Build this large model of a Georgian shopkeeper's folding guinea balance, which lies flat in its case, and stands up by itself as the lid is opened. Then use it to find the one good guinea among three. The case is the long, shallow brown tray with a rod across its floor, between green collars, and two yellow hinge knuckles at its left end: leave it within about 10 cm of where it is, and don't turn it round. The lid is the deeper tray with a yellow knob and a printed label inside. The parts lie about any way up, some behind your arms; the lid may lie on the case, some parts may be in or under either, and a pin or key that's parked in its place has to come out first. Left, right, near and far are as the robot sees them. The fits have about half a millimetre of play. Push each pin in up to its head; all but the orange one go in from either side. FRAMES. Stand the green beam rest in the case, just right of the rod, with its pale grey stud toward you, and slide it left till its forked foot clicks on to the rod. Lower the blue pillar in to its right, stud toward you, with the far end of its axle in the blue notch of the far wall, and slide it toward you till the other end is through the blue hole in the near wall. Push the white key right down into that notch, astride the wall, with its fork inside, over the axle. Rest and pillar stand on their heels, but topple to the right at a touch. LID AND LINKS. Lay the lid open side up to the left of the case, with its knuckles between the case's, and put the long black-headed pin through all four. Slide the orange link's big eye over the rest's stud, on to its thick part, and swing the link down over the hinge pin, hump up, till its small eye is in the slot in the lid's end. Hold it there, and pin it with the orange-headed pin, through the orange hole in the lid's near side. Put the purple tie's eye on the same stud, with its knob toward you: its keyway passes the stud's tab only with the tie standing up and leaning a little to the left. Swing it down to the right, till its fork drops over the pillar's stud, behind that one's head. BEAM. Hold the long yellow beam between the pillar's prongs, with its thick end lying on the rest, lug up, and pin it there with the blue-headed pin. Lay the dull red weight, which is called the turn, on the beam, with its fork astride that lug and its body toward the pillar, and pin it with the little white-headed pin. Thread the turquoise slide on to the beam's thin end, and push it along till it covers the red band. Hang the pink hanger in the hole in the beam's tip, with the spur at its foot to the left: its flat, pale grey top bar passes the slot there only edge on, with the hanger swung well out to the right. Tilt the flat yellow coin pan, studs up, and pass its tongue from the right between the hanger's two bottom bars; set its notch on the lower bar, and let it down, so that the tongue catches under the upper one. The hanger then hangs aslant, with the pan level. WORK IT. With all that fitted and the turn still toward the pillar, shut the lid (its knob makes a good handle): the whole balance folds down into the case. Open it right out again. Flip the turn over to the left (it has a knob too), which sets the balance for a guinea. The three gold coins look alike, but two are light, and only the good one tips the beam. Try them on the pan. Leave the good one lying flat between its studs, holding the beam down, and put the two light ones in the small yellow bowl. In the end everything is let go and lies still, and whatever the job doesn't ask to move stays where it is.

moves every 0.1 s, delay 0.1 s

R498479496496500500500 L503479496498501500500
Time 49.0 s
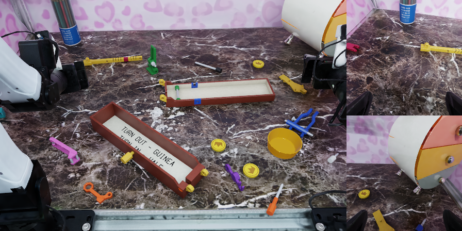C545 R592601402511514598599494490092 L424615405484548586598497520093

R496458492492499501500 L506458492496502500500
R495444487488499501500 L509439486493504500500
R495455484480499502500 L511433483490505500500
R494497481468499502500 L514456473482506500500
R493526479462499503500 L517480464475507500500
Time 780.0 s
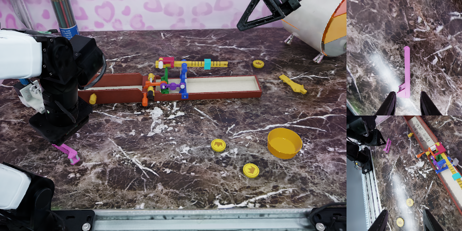C545 R529566376426568499534539585042 L438616351472594517558502581032

R500499494496502501500
R500500496496502501500
R500501497497501501500
R500501497497501501500
R499501497497501501500
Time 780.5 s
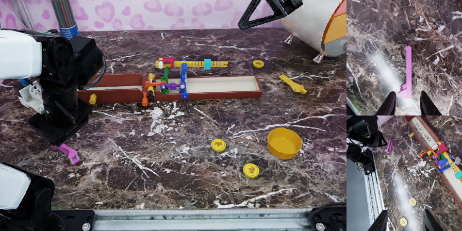C545 R529566375426567498535541584042 L438616351472594517558503581032

R499501497
R500500498
hold
hold
hold
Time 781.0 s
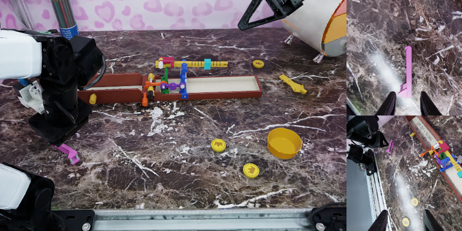C545 R529566374425567497535543583042 L438616351472594517558503581032

L499508502
L498515503500499499500
L498516504
L499514506
L501512508
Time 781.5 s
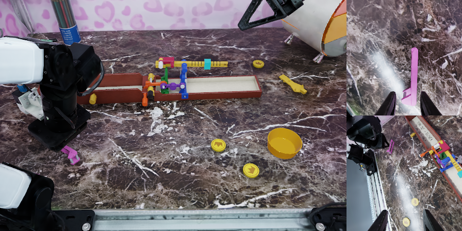C545 R529566374425566497535543583042 L436620350471594515555504583032

L501511508501502498500
L501510508
L501509508501503499500
L501509507501503499500
L501508506
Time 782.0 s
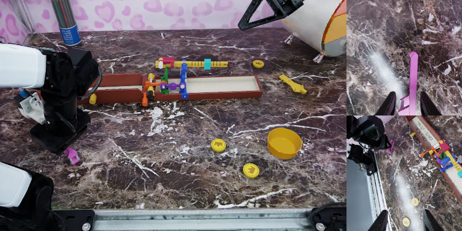C545 R529566374425566497535543583042 L435624351472595515555503583032

L500507506
L501504505
L502503504
L502501504
L502501504
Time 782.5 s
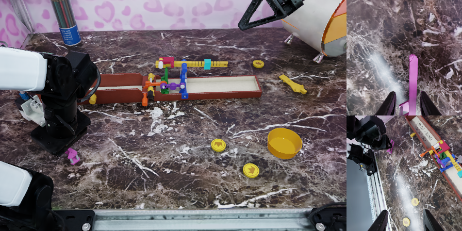C545 R529566374425566497535543583042 L435625352472595516555502583032

L502501503
L502501503
L502501502
L501500502
hold
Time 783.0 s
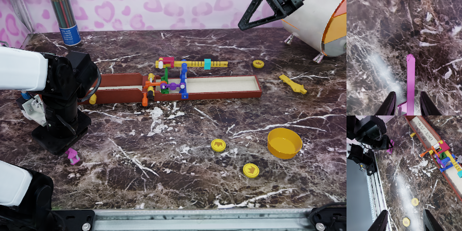C545 R529566374425566497535543583042 L435626352473595516557502582032

hold
L501500500500500500495
L500500500500500500495
L500500500500500500490
L501500500501500500490
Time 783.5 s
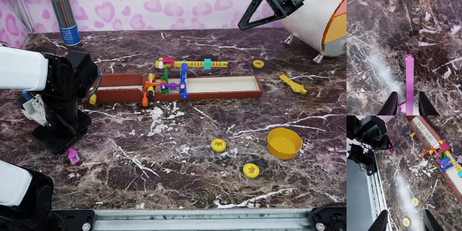C545 R529566374425566497535543583042 L435626353473595516557502582025

L500500500501500500490
L500500500500500500490
L500500500500500500492
L500500500500500500494
L500500500500500500495
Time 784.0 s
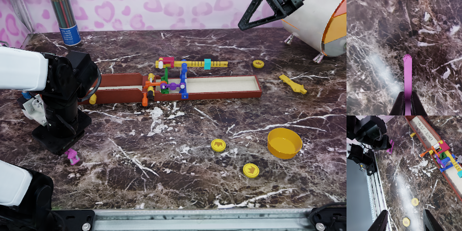C545 R529566374425566497535543583042 L435626353473595517557502582008

L500500500500500500495
L500500499500500500495
L500500500500500500495
L500500500500500500505
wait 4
R488510500500500499505 L501487499
R476519499500499499505 L502475499
R474521500 L502471500
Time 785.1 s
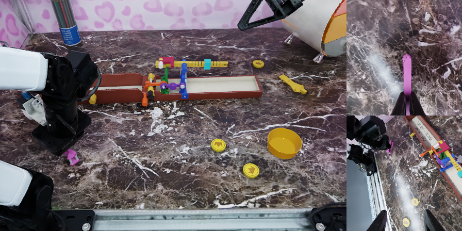C545 R527568374425567496535544582046 L435624352473595516557503582007

R482513502 L507463502503501500500
R492504508503502500500 L511461498503503501500
R497502508503502499500 L511464497503503502500
R498502506 L518470500508505503500
R499503504 L524477502512507505500
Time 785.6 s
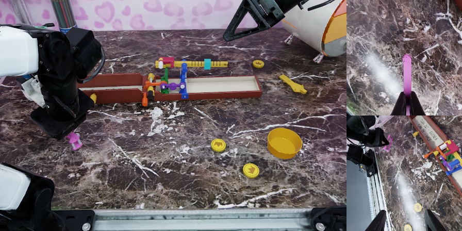C545 R522571373425566495534545583046 L441611354476594524563496578007

R499503504 L519484502510505505500
R499502503 L521481508514505504500
R499502502 L524478513518505504500
R499502500 L521480512515505504500
L524479515517505503500
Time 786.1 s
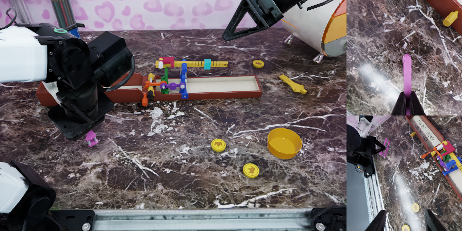C545 R522571374426567497536542583046 L454608353478589540576490565007

L528477518520505502500
L525480515517505502500
L529478517519506501500
L531476518521506501500
L526478516518505501500
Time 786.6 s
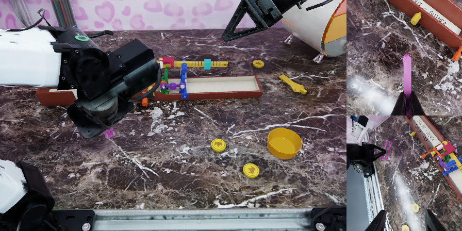C545 R522571374426568497536542583046 L463604355480580556583483554007

L530476517519507500500
L533474518521508500500
L529477516518507500500
L533475516519508500500
L536472517521509501500
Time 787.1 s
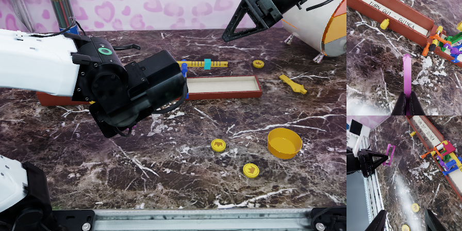C545 R522571374426568497536542583046 L474600358487569571588475540007

L530475515518508501500
L535474515519509501500
L538471516521510500500
L531475514518508501500
L535473514519510500500
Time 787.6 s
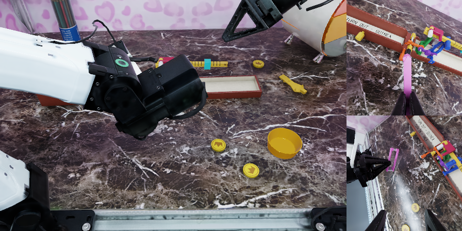C545 R522571374426568497536542583046 L486595361497555583594472521007

L537472514521510501500
L531478511517508501500
L533478511518509502500
L536475512520510502500
L530478510517508501500
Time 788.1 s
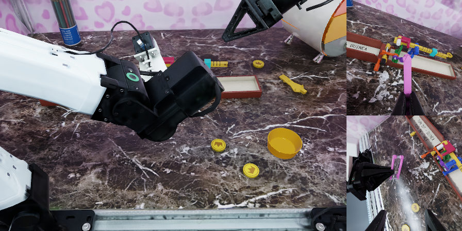C545 R522571374426568497536542583046 L497590364509540591596472503007

L532477509517509500500
L531475509516508499500
L531476508516508499500
L524479506513506499500
L520479505512505498500
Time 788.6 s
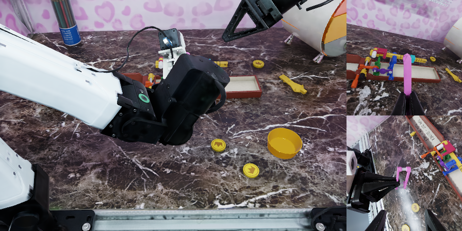C545 R522571374426568497536542583046 L508587366519526595596476487007

L517480504510505497500
L517483504509505497500
L516486504508504498500
L515488504507504498500
L514489503507504498500
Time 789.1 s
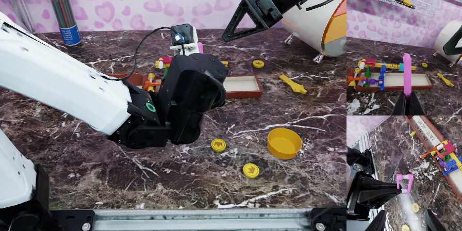C545 R522571374426568497536542583046 L512583367523517596596478481007

L514488503506505497500
L514489503506505497500
L511490502505504497500
L508492501504503498500
L505493501502502497500
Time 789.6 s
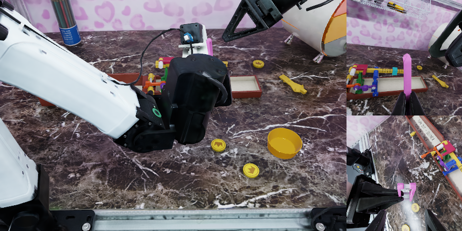C545 R522571374426568497536542583046 L516581368527512595595479475007

L503495501502501497500
L503496501
L503496501
L503497501
L502498501
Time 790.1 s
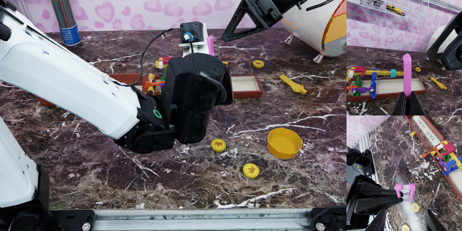C545 R522571374426568497536543583046 L516580368528511595594478475007

L501498501
hold
hold
hold
R493505500501499501500
R489510499
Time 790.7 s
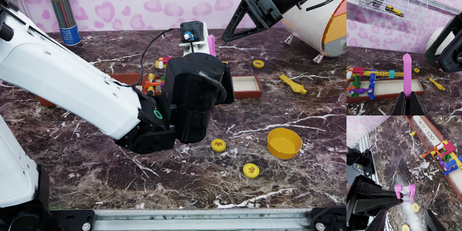C545 R522572374426568497536543583046 L517580368528510595594477474007

R488510500502499501500
R488507503504500502500
R489503507505500502500
R490503507505501502500
R492500507505501501500
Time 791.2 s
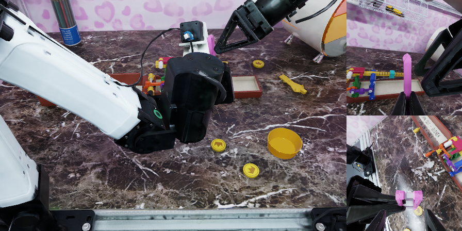C545 R518576372426567494533544584046 L517580368528510595594477475007

R493502506504501501500
R493502506504501500500
R493503506504501500500
R494503506503502500500
R495503507503502500500
